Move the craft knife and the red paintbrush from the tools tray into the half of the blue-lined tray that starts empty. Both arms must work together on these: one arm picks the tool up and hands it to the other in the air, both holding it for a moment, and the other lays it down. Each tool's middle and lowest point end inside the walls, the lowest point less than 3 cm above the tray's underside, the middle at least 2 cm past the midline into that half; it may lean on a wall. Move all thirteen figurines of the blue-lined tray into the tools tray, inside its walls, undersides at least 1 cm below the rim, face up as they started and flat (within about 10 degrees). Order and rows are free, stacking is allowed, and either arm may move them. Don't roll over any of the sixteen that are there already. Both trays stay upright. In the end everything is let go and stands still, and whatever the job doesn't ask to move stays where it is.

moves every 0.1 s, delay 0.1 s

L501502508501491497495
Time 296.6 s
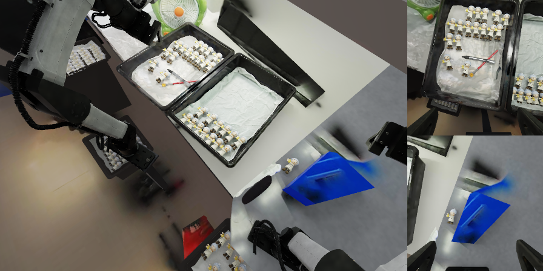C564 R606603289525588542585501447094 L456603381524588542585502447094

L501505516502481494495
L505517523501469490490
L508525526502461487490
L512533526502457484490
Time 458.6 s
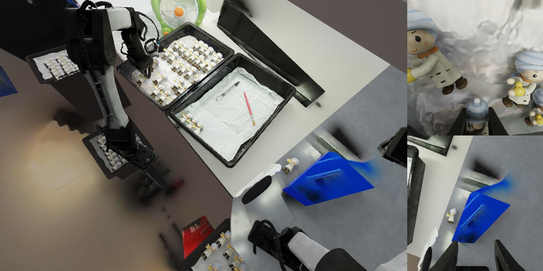C564 R606603289524588541585501448043 L436668401509599489573486433025

hold
hold
L500500500500500500514
L500500500500500501508
L500500500500500501507
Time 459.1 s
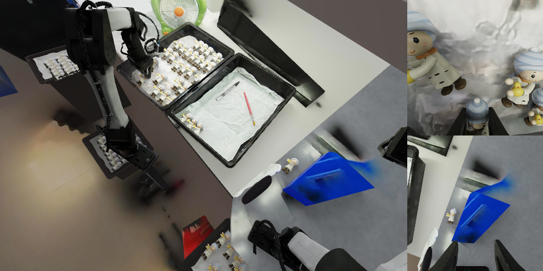C564 R606603289524588541585501448043 L436668401509599489573486433030

hold
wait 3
L498490495497500501500
L496481489494500501500
L496467488494497502500
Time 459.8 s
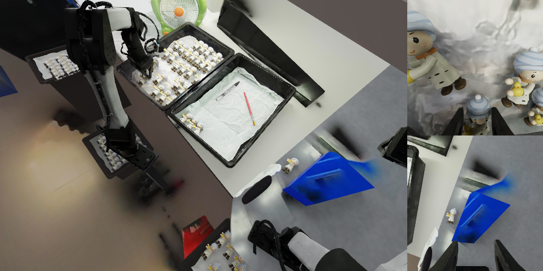C564 R606603289524588541585501448043 L436667400509599488573485433033

L497456490495495503500
L508451478496491507500
L520448464497487511500
L534449448497485514500
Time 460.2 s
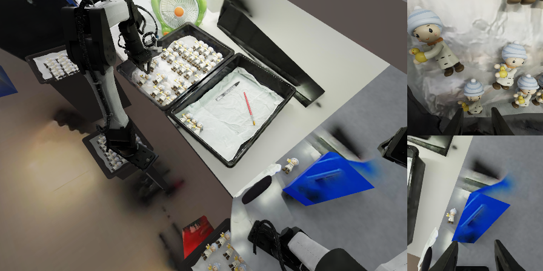C564 R606603289524588541585501448043 L438657398506599485577485437033

L542451441498485514500
L542464435497483514500
L540476433495482515500
L541485433495481515500
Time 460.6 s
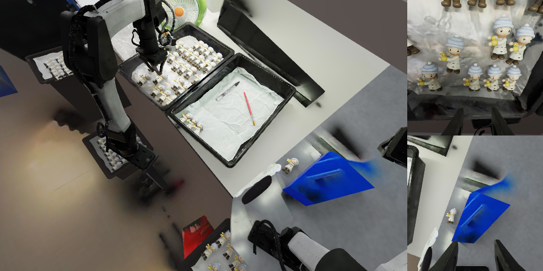C564 R606603289524588541585501448043 L455646384499599486581493441033

L542489435497481514500
L542493435498482512500
L542496437498482511500
L543506440497483511500
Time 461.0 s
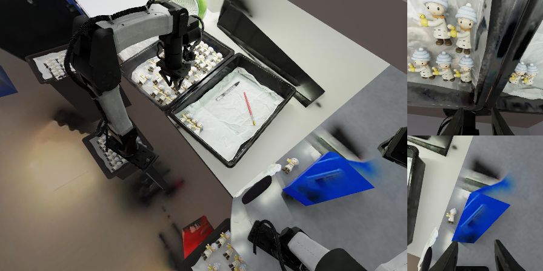C564 R606603289524588541585501448043 L476646362488598482586501448033

L545516441495484510500
L542531447493486511500
L541540453494488509500
L533540464497491506500
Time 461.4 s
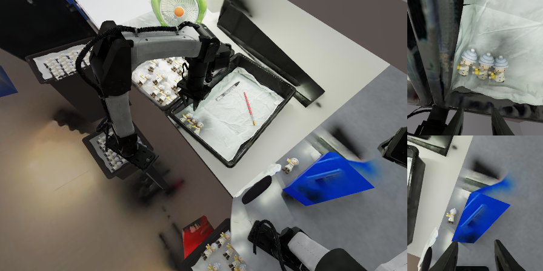C564 R606603289524588541585501448043 L491654344479595476588507453033

L526537471498494504500
L512531481499496502500
L502527488500497502500
L494518491500498503500
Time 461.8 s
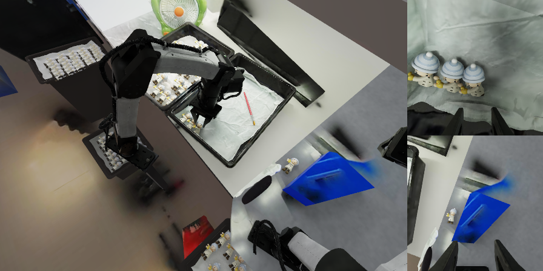C564 R606603289524588541585501448043 L496664337476593473588510454033

L492512492499498503500
L495506494499498503500
L496503496
L499500497
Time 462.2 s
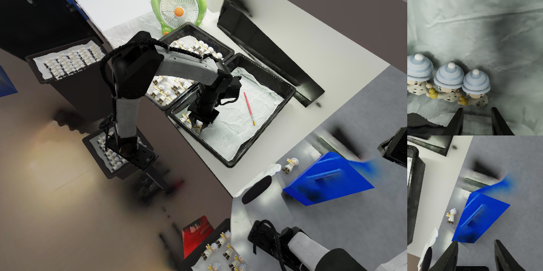C564 R606603289524588541585501448043 L494668335474593473588511454033

L499500497
L498500497
L498500497
L498500497
L498500498
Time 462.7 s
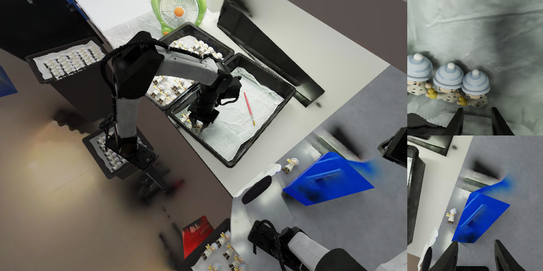C564 R606603289524588541585501448043 L494668335474593472589511455033

L498499498
L498499499
L498499499
L498499499
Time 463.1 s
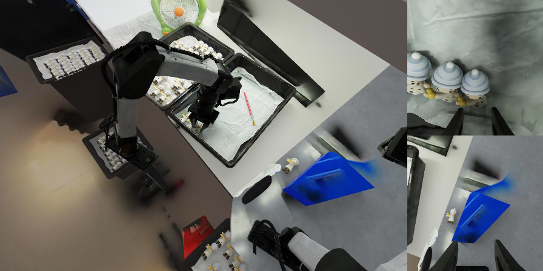C564 R606603289524588541585501448043 L494668335474592472589512456033

L498499499
L498499499
L498499499
L498499499
L498499500
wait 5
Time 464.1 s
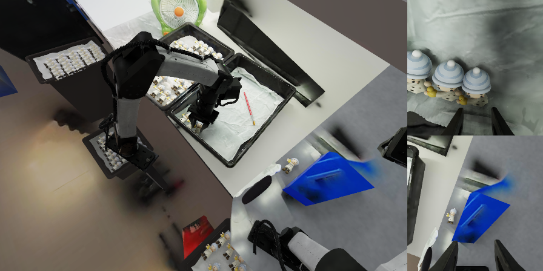C564 R606603289524588541585501448043 L493668335473592472589512456033

L500503498501500499500
L500507495501500498500
L499509495
L502510496502500496500
L506510499502500494500
L508510500502500494500
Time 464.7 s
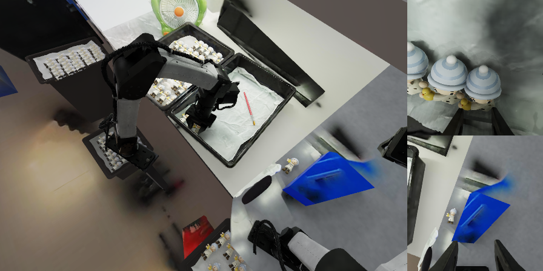C564 R606603289524588541585501448043 L490671332469591471588515455033

L507508500502500494500
L505508500502500495500
L505506500502500496500
L505504500502499496500
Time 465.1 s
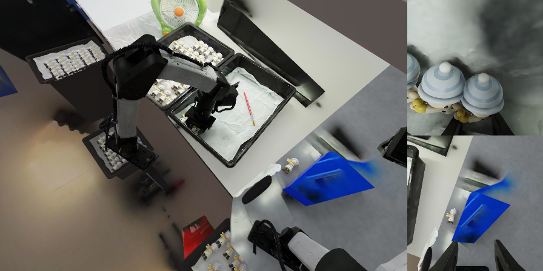C564 R606603289524588541585501448043 L490673332470591471588514455033

L505502500502499496500
L505502500502499496500
L504501500501500497500
L504500500501500497500
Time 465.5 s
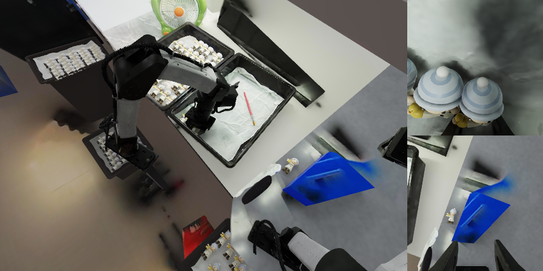C564 R606603289524588541585501448043 L490674332471591471588514455033

L504499501501500497500
L504499501501500497500
L503498501
L503498501
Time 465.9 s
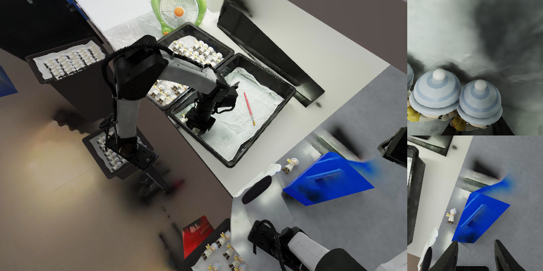C564 R606603289524588541585501448043 L490674332472592472588514455033

L503498501
L503498501
L502499501
hold
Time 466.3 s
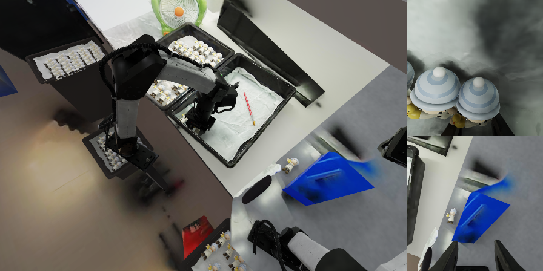C564 R606603289524588541585501448043 L491674332473592472589513455033

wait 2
L501500501500500500467
L501500501500500500467
L501500501500500500478
L501500501500500500479
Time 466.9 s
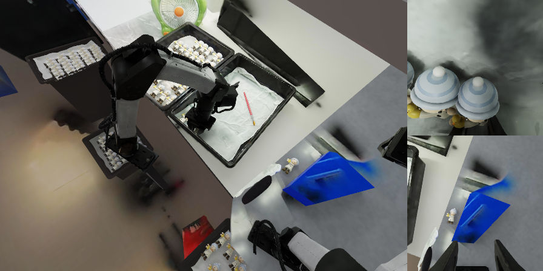C564 R606603289524588541585501448043 L491674332473592472589512455022

L501500501500500500479
L497490500499500503490
L493480499498500505490
L493467500498501505490
L492457501498501506490
L489448505499504503490
L485443508500506501490
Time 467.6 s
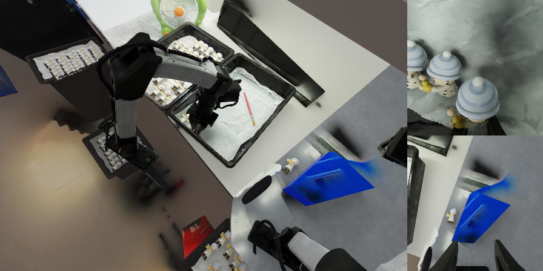C564 R606603289524588541585501448043 L494664333474593472589511455021

L472438519502509497490
L464435530505512493490
L451447544509514493490
L444459552512517493490
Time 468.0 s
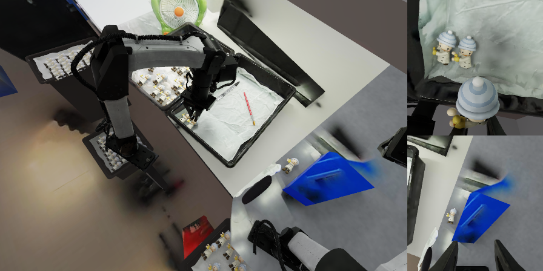C564 R606603289524588541585501448043 L488645341486597478588502452021

L436479556511518500490
L432493556509518506490
L430502553505518511490
L431504552502519511490
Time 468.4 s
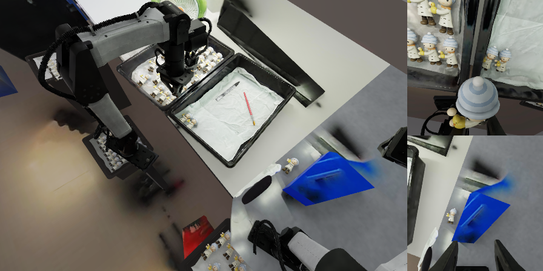C564 R606603289524588541585501448043 L472639357490599490585503447021

L433503552500519510490
L435504552498519509490
L440510557497518507490
L444516563497517504490
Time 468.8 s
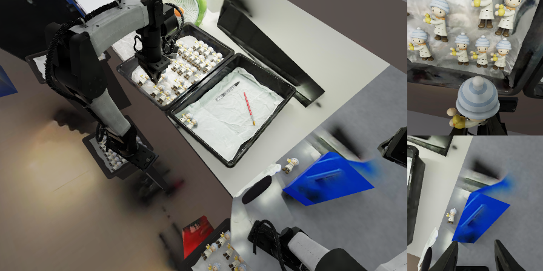C564 R606603289524588541585501448043 L452639373484598491580508441021

L446528565500515502490
L448536565502514501490
L453541559503512501490
L456544555504510501490
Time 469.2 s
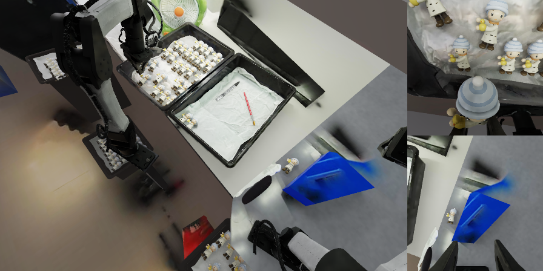C564 R606603289524588541585501448043 L434647389483598488577505436021

L466542543504507501490
L472539533504504502490
L482536518502503503490
L487536506499503503490
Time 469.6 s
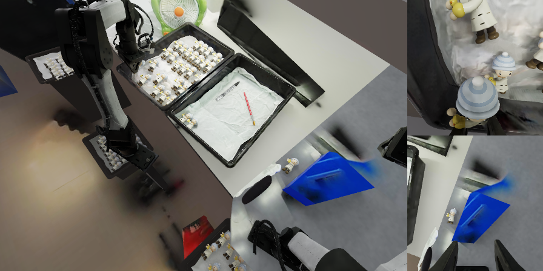C564 R606603289524588541585501448043 L424658400485598492575506435021

L491532498496502503490
L491527496495502503490
L492520498496502503490
L492516498496502503490
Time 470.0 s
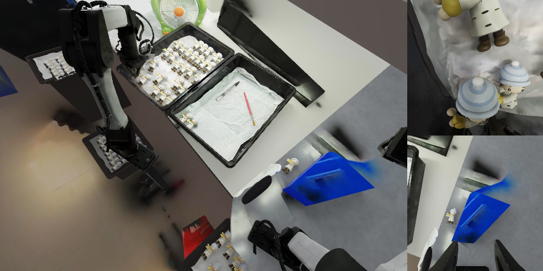C564 R606603289524588541585501448043 L423664399484598491575506434021

L492513499497502503490
L492513499497502503490
L492513499497502503490
L492513499497502503490
L493511498497501502490
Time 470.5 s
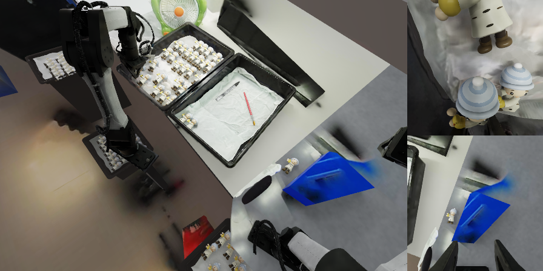C564 R606603289524588541585501448043 L423665399484598490575506434021

L495506499
L497502500
hold
hold
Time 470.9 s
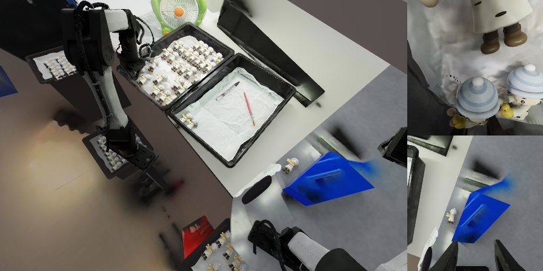C564 R606603289524588541585501448043 L422668399483598488574505433021

hold
L499500500500500501514
L499500500500500501506
hold
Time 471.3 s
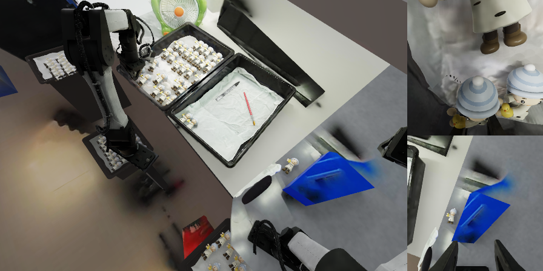C564 R606603289524588541585501448043 L421667399482598488574505433026

hold
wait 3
L501492496497499500500
L503484490495499500500
L506471490495497501500
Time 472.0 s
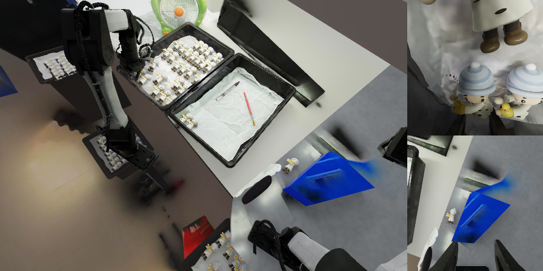C564 R606603289524588541585501448043 L421667398482598488574505433027

L510460491496496500500
L523458481497494501500
L537461467496493501500
L550463450495493501513
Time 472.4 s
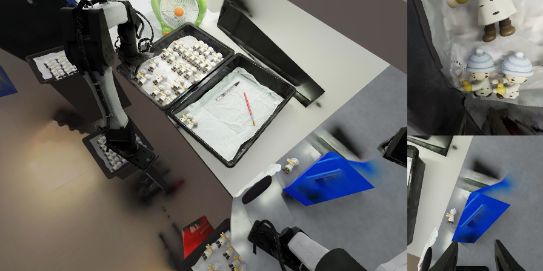C564 R606603289524588541585501448043 L424661398480597486575506434027

L555461441496492501513
L556463434496491500507
L556466432495490499500
L557469432496490497500
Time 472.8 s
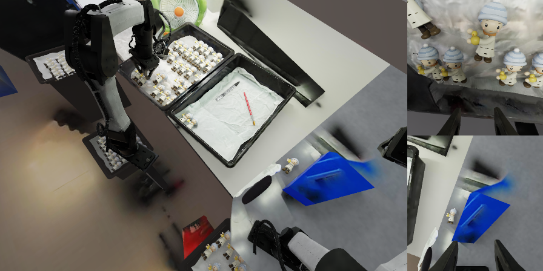C564 R606603289524588541585501448043 L441652386477596486575508434039

L557470432497489495500
L556472431498490493500
L556473431498490490500
L554478432495491490500
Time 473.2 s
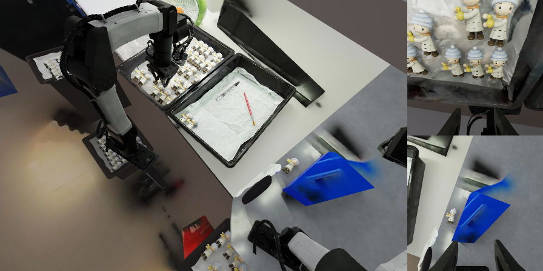C564 R606603289524588541585501448043 L461645370480597489575508434039

L553482434493492491500
L549502442489494496500
L547518450488495501500
L538538463488496504500
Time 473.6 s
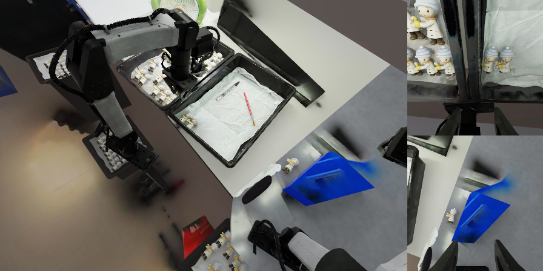C564 R606603289524588541585501448043 L478644354485598487574503433039

L534551473490496504500
L522548478492496502500
L514541480494497501500
L507529481495497500500
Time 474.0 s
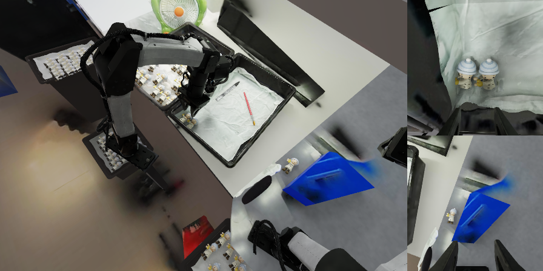C564 R606603289524588541585501448043 L486661347476595479573504432039

L502521482495498500500
L498513483495497500500
L496508483495497501500
L498503485495497501500
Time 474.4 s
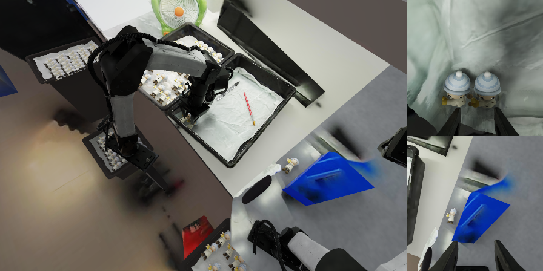C564 R606603289524588541585501448043 L484669344473594478573504431039

L501499486495497500500
L502497488496497500500
L502497487495497500500
L502497487495497500500
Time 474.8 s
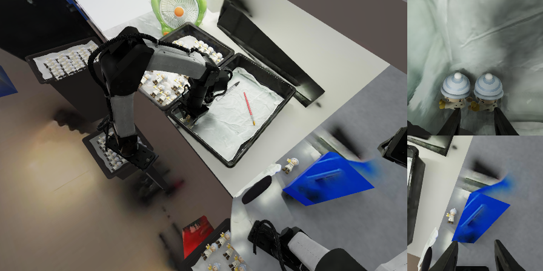C564 R606603289524588541585501448043 L484669344473594478573504432039

L501497487495498500500
L501497489496498500500
L499497492497498501500
L498498495
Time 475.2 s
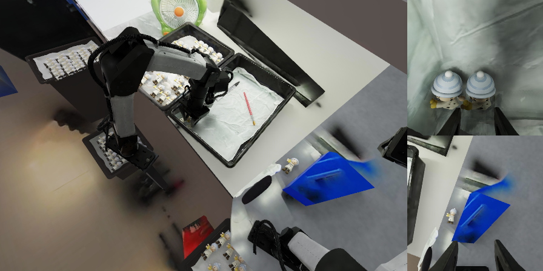C564 R606603289524588541585501448043 L485669342475594475574502432039

L497498497
L496498498
L496498499
L496498499
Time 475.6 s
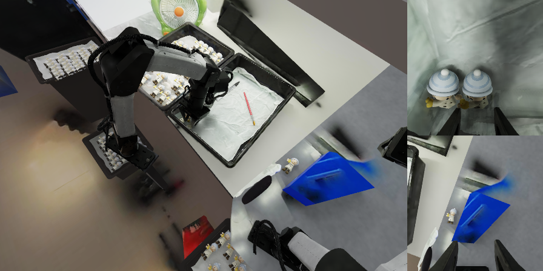C564 R606603289524588541585501448043 L485669341475593474575501434039

L498499500
hold
hold
hold
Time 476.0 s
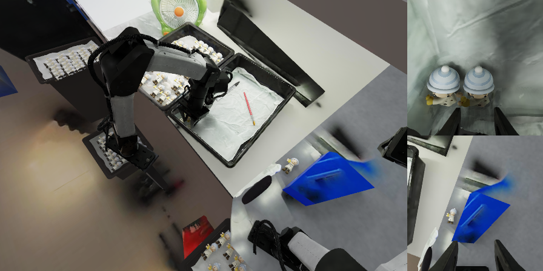C564 R606603289524588541585501448043 L485669341474593473575502434039

hold
L500504501501501499500
L501507501501501498500
L500511500
L502512500502500497500
L503513501502501497500
L503512501502501497500
